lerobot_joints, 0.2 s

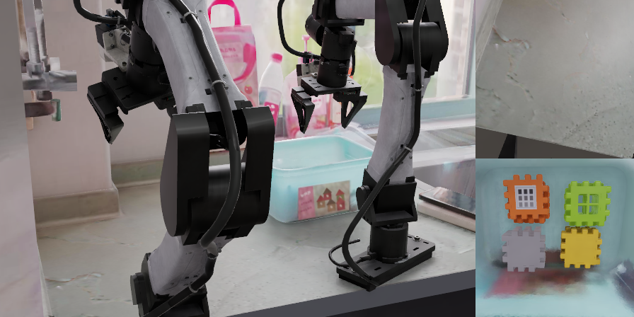R joints -27 80 74 -72 -2 -8, 245 -349 184, 20 -7 -98, -31 -95 0, 91. L joints -24 44 78 -87 0 -19, 133 172 304, 56 -25 -79, -15 -97 20, 92. Camera -646 738 558, 69 -66 -30, -69 -72 0
{"right_j1.pos": -27.1, "right_j2.pos": 79.9, "right_j3.pos": 73.9, "right_j4.pos": -72.4, "right_j5.pos": -1.5, "right_j6.pos": -8.5, "right_grip.pos": 99, "left_j1.pos": -24.0, "left_j2.pos": 43.8, "left_j3.pos": 78.1, "left_j4.pos": -86.7, "left_j5.pos": 0.2, "left_j6.pos": -18.8, "left_grip.pos": 100}

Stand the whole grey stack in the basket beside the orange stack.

{"done": true}
